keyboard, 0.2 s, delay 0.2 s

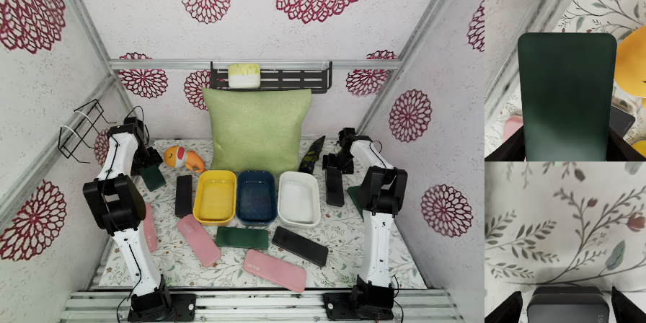R 438 774 595, 4 98 22, 97 1 -23, 85. L -387 662 513, -14 97 18, 81 1 58, 70. Camera 793, 0 77 64, 100 0 0

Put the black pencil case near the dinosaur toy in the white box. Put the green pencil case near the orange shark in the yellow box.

R> a9 r2 s40 L> a1 r1 x12
